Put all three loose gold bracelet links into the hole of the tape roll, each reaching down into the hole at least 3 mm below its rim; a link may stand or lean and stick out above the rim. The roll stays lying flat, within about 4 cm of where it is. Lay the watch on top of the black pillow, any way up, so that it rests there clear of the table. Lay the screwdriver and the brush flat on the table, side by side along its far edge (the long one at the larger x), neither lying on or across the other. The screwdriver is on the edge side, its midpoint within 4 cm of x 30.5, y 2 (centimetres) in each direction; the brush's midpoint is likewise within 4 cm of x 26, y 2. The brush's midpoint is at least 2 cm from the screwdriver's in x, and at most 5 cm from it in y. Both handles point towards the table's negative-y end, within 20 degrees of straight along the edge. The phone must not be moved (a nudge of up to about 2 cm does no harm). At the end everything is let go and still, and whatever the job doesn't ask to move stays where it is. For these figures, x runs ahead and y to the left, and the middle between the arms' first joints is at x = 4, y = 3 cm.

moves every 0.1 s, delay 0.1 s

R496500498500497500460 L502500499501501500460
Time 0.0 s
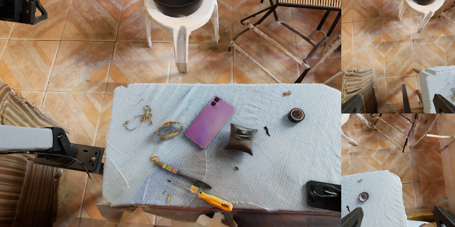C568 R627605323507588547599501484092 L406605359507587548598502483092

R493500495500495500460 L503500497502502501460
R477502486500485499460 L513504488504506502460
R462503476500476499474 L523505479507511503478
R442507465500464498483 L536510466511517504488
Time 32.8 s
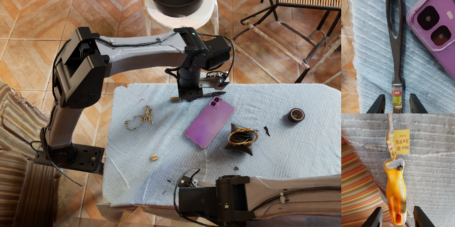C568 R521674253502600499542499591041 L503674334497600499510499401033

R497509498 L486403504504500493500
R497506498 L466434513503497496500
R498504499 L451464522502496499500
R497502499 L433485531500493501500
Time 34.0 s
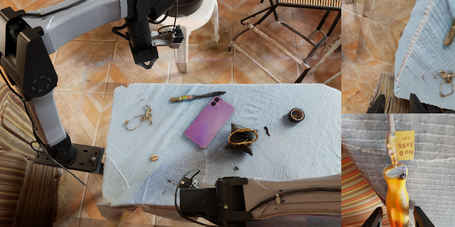C568 R521677253501600499542500591041 L471656353497600497529498404033

L499496501502502498500
L499496500502502498500
L499496500
L499496500
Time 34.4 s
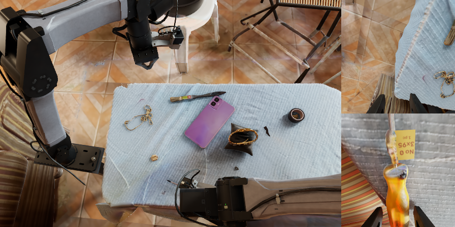C568 R521677253501600499542500591041 L471657353497600497528498404033

L499494500
L500493501
L500494501
L500497500
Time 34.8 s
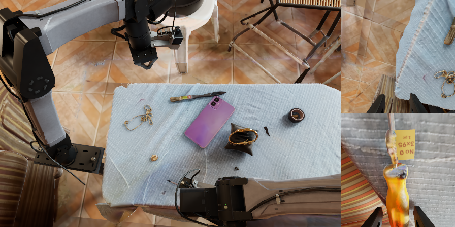C568 R521677253501600499542500591041 L471656353498600499527499404033

hold
hold
hold
R500500500501500499473
R500500500501500499473
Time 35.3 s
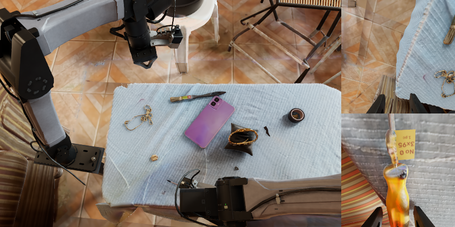C568 R521677253501600499542500591041 L471655353499600499527499404033

R500499500500500499486
R500499500500500499493
R499499499500500499493
R499499500500500499493
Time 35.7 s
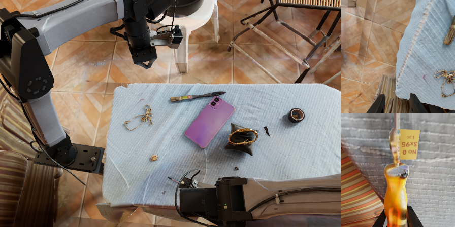C568 R521677253501600499542500591022 L471655353499600499527499404033

hold
R500499500
R502497500
R504494500500500499490
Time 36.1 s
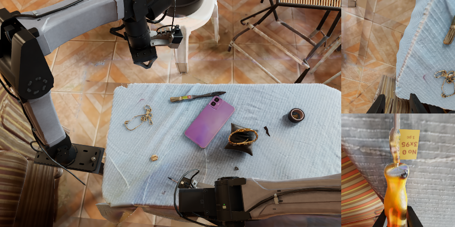C568 R521677253502600499542500591022 L471655353499600499527499404033

R504465501500499501490
R504436501500499503490
R504417509500496505490
R507407517500494507490
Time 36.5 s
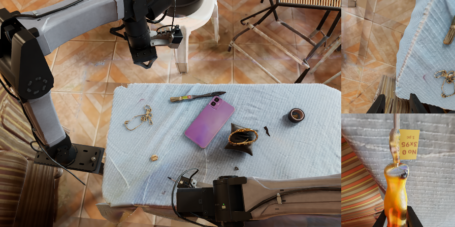C568 R521673253504600499541499591022 L471655353499600499527499404033

R515429538501490505490
R521455558502488502490
R527478576503486499490
R525485584503484500490
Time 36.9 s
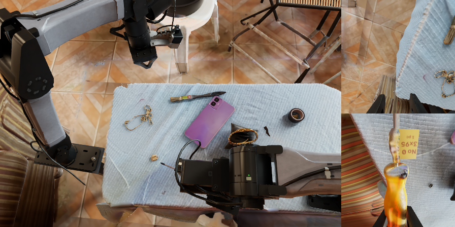C568 R519652261495600499535503594022 L471655353499600499527499404033

R523484585504482501490
R521483585504481502490
R519484585504480501490
R520489585503480499490
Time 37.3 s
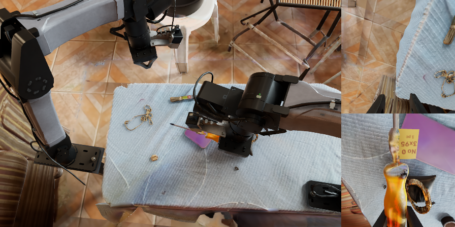C568 R527649293496600500525501597022 L471655353499600499527499404033

R523493584502481498490
R524492582502481497490
R522490577502483498490
R519491573503485498490
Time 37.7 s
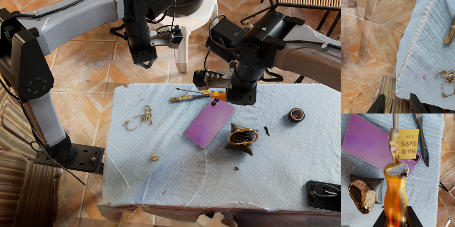C568 R531648323496600502513499599022 L471655353499600499527499404033

R515505556502489498490
R512519541501492498490
R509536522498495497490
R504543515499497498490
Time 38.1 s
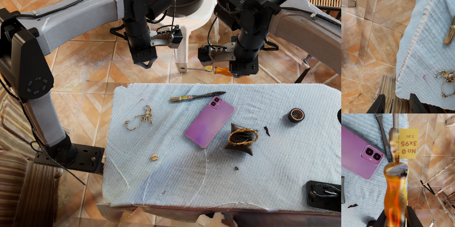C568 R534651340496600503505498600022 L471655353499600499527499404033

R502547510500499498490
R503550507500500498490
R503538507500500499490
R503525507
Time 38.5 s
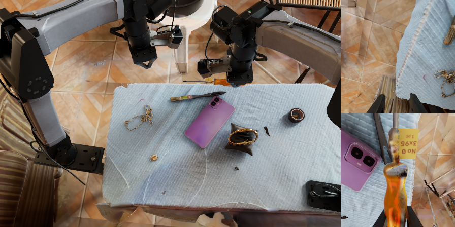C568 R536668340502600496502504600022 L471655353499600499527499404033

R502510509503501501490
R502503508503501501490
R503500508503501501490
R503500507
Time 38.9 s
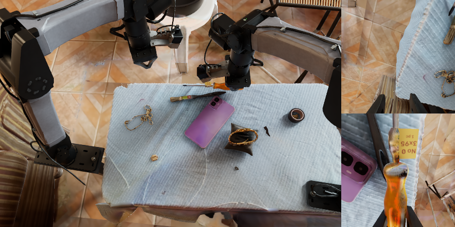C568 R536672340502600495502505600022 L471655353499600499527499404033

R503500507
R504500507
R504500506
R504500504
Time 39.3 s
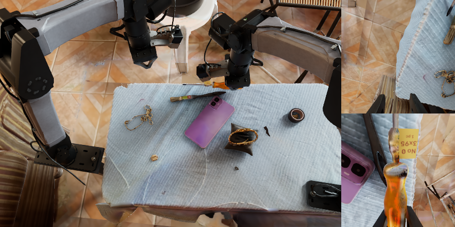C568 R535672341501600496502504600022 L471655353499600499527499404033

R503499502
R501498500
R500497500
R500497500
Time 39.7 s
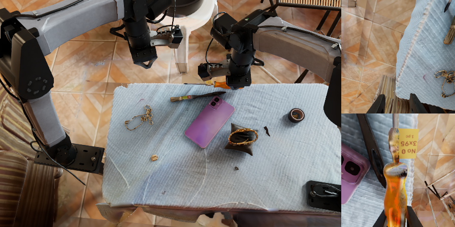C568 R536673342501600496503504600022 L471655353499600499527499404033

R500497501
R500497501
R500497500
R500497500
R500497500
R499497500
R499497500
R499497500
R499497500
R499497500
R499497500
R500497500
R500497500
R499500501
R499503501
R499507501
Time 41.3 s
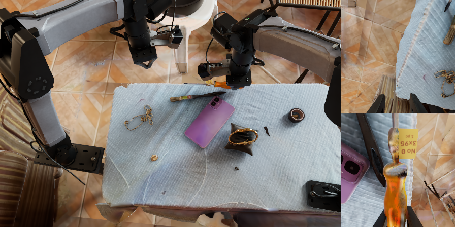C568 R536673342502600497502503600022 L471655353499600499527499404033

R499510502
R500512501
R500512500
R500511500
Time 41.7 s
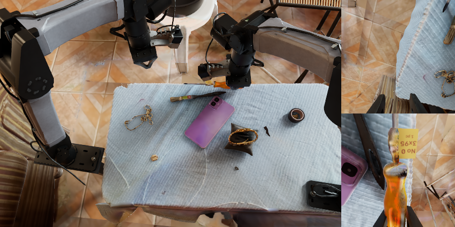C568 R536674342501600497502502600022 L471655353499600499527499404033

R500509500
R500507501
R500507500
R501506500
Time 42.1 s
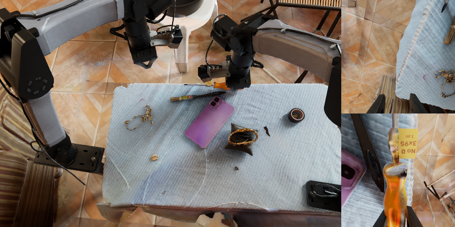C568 R536675342501600498502502600022 L471655353499600499527499404033

R500506500
R501506499
R501505499
R501505499
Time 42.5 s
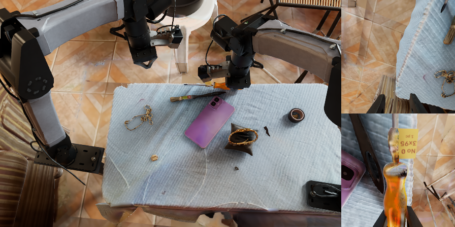C568 R536675342501600498502502600022 L471655353499600499527499404033

R500503500
R500503500
R500503500
R500503500
R500502500
R500503500
R500502500
R500502500
R500502500
R500502500
R500502500
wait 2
